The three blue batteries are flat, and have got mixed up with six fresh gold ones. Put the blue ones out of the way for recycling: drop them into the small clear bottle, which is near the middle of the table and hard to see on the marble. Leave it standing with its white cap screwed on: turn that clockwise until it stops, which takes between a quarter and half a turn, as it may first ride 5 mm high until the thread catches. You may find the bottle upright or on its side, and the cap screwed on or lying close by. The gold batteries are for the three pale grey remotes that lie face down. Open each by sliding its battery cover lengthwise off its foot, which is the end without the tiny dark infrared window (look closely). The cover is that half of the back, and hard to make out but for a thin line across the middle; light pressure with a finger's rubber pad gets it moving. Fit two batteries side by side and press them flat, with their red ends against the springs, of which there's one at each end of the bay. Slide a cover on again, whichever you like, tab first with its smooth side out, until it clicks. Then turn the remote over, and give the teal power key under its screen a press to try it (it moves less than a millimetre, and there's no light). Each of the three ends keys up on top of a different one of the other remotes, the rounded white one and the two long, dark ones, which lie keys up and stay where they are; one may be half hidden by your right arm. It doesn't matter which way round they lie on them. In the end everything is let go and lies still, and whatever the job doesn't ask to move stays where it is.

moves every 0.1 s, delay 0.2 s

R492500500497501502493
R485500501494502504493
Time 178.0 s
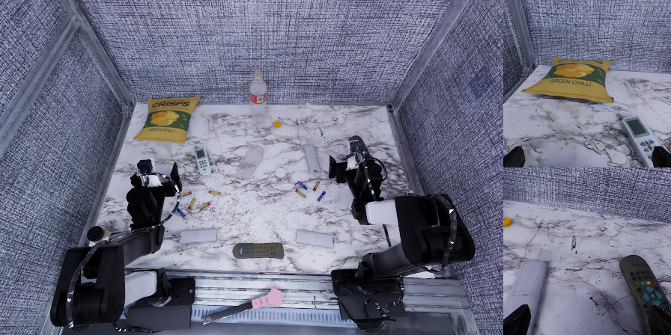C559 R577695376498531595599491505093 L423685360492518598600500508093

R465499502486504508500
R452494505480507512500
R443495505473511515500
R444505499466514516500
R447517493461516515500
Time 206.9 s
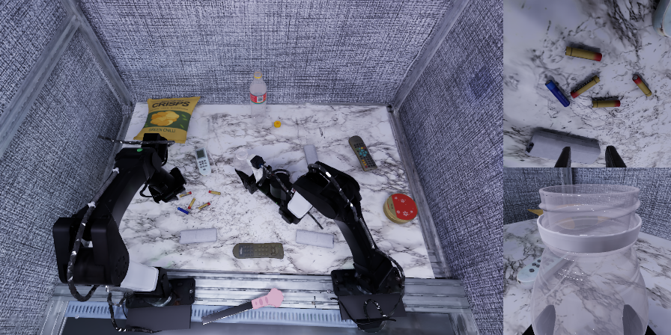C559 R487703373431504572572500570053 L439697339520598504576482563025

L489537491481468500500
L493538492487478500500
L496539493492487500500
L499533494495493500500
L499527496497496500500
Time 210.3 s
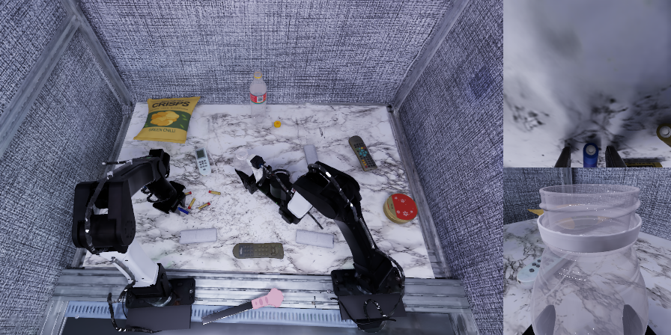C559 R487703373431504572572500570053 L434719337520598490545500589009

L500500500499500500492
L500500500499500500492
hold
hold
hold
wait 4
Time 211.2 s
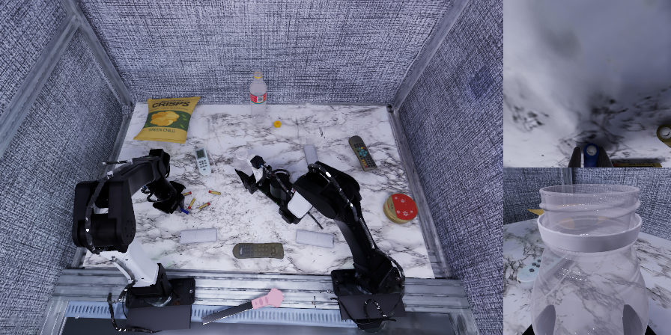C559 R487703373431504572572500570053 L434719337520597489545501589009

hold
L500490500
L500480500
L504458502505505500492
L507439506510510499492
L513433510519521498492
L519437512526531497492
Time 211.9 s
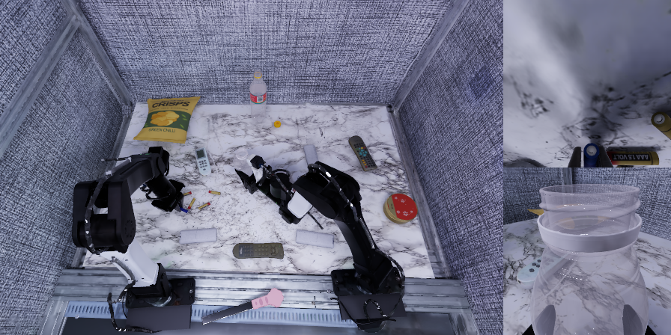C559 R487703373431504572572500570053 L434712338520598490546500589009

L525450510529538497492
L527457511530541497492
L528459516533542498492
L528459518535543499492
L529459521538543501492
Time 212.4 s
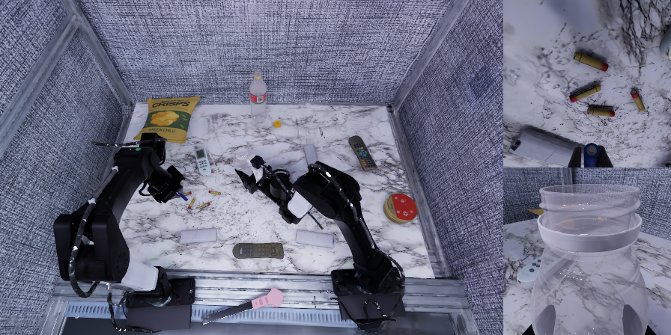C559 R487703373431504572572500570053 L441693341523597512575475561009

L530458522539543502492
L531456524541542503492
L531454525542542504492
L533452526544541505492
L535450527546540506492
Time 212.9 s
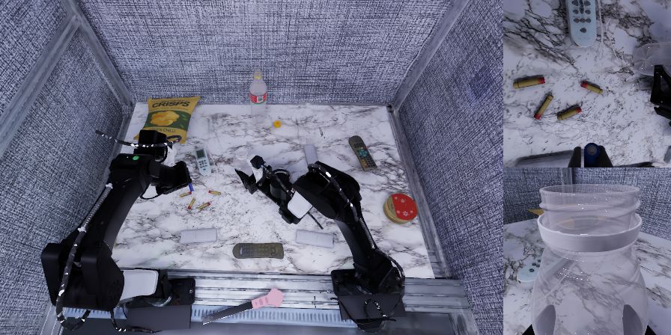C559 R487703373431504572572500570053 L450682346532588534592463508009

L539449530547539507492
L542446532549538507492
L551445538548535507492
L558445542547533507492
L565454547538524504492
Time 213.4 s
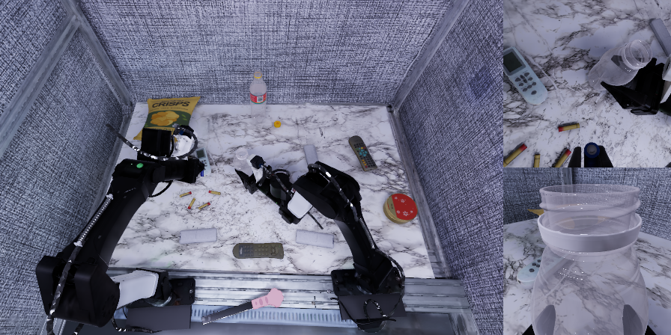C559 R487703373431504572572500570053 L460673353544574551588475459009

L567460553529515502492
L555467547523508499492
L541471539519503497492
L523480526516501496492
L515484521515500496492
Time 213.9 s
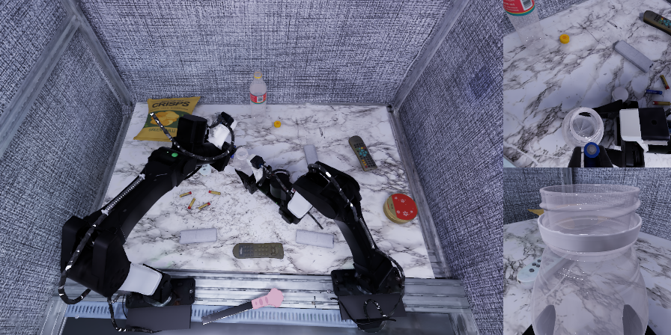C559 R487703373431504572572500570053 L485671366554564554574494433009

L511488516514500495492
L508496511512501495492
L508502507510501496492
L508503507510502496492
L508504506509502496492
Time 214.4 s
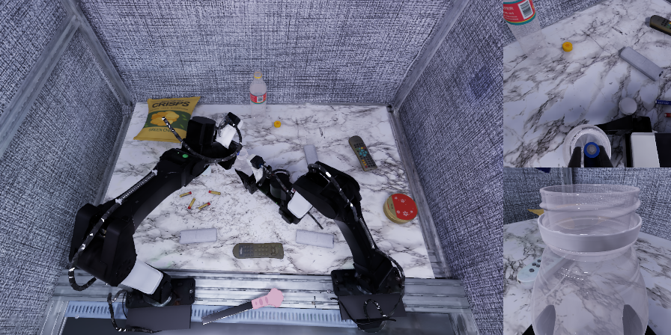C559 R487703373431504572572500570053 L487675370553561558575496434009

L507509504507502497492
L506507501505502498492
L506499501505502498492
L506487503507501498492
L506488502507501498492
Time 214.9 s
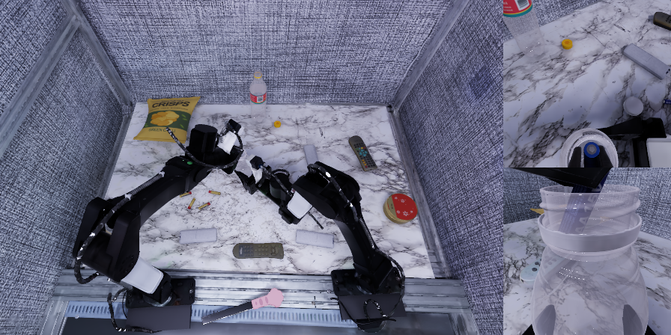C559 R487703372430504571571499571053 L487681371554559560575497434009

L506488502507502498492
L506488502507502497492
L505488502506502498492
L504488502505502498492
L504488502504501498492
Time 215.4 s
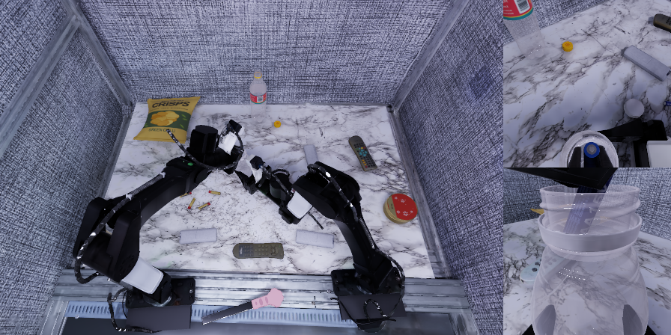C559 R487703372430504571571499571053 L488681371555558561575498434009

L503489501504501498492
L502491500503501499492
L501492500
L500494499
L500495499
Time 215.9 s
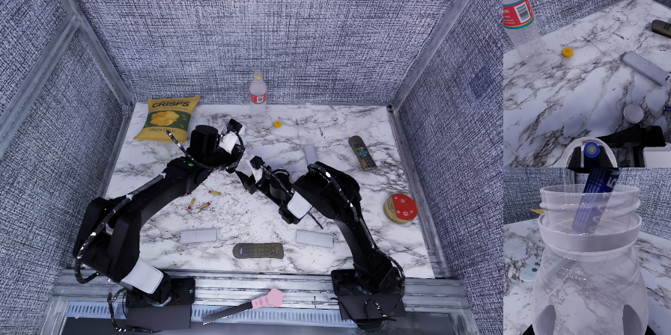C559 R487703373430504571571499570053 L489680371556555562575499434009

L500497499
hold
hold
hold
L500501500500500500514
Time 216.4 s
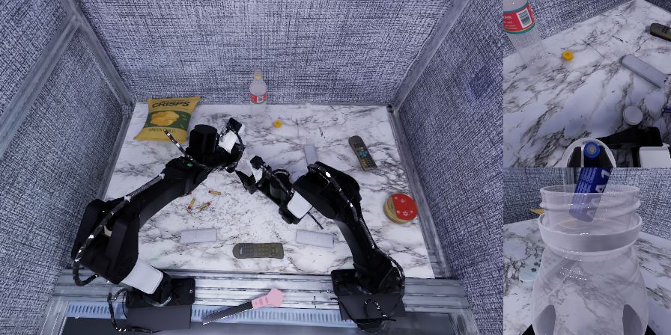C559 R487703373430504571571500570053 L489678371556554563575500434009

L500501500499500500510
L500500500499500500507
hold
hold
hold
hold
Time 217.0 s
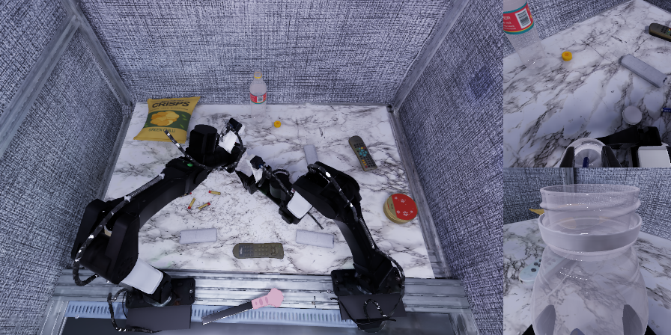C559 R487703373430504571571500570053 L489678371556554562574499433019

hold
hold
L497497497
L493496493
L490494488
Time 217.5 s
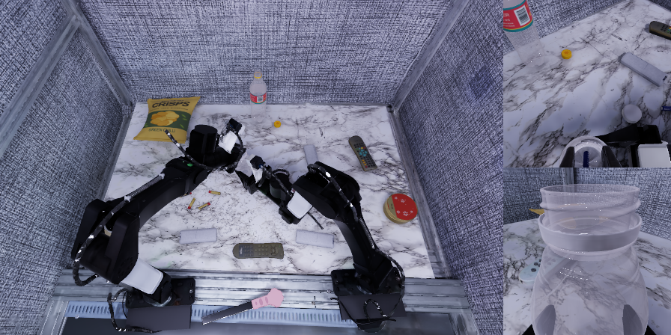C559 R487703373430504571571500570053 L489679371556555562574499433019

L488494483
R499500499500499500514 L484500481
R500500499500499500505 L482505481
R499500499 L482508481497500502500
R499498499 L483508480497500502500
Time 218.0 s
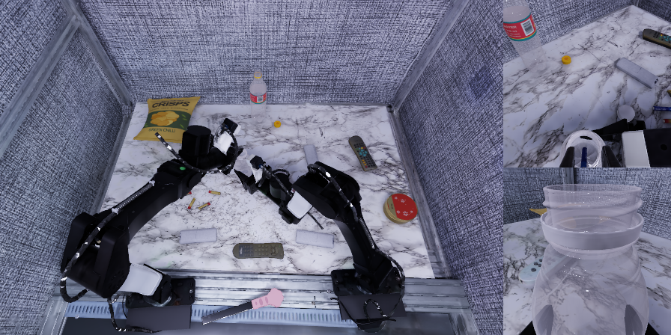C559 R487704373430505571571500570059 L486673367558552563574500433019

R499498499501499501531 L484507480
R499498499501499501531 L484506480
R499498499501499501517 L483509481498501501500
R499498499 L483514481498501500500
L485524484500503498500
